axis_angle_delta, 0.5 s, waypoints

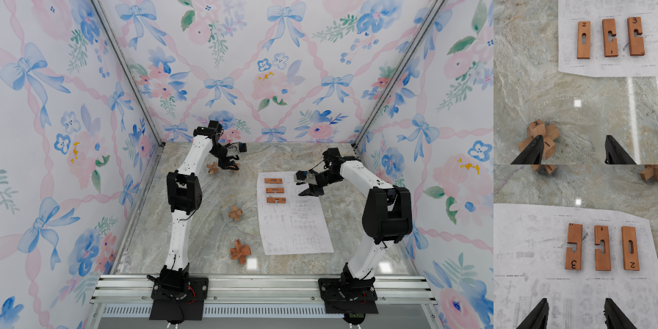R 362 -168 116, 5 68 -74, 99 4 11, 49. L 485 112 139, 7 -62 -78, -100 0 -8, 54. Camera -123 67 879, 63 0 -78, 0 -100 1

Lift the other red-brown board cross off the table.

right position: 0.1 0.3 1.9; rotation: 0.33 -0.91 0.26 3.4; gripper: 5.0
left position: -0.8 1.6 4.4; rotation: -0.78 -0.55 -0.31 5.8; gripper: 5.5
